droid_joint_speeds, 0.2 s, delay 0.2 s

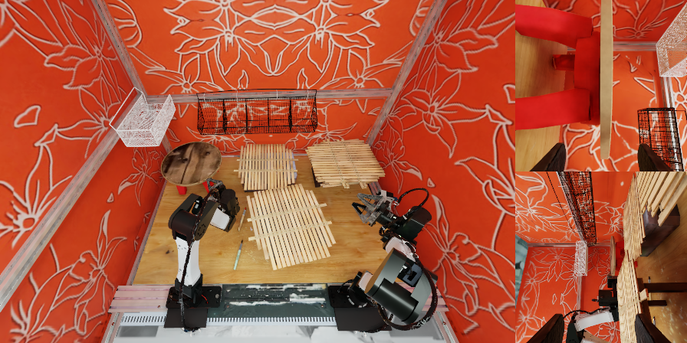R joints -41 67 24 39 -87 85, 276 -322 230, 70 71 0, 0 0 -100, 59. L joints -24 115 42 73 -64 -90, 433 280 143, 76 65 -1, 1 0 100, 60. Camera -159 35 909, 66 2 -75, 0 -100 -3

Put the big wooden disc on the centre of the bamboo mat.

[0.00, 0.00, 0.00, 0.00, 0.00, 0.00, 0.38, 0.18, 0.10, 0.22, -0.17, 0.18, -0.01, 0.37]
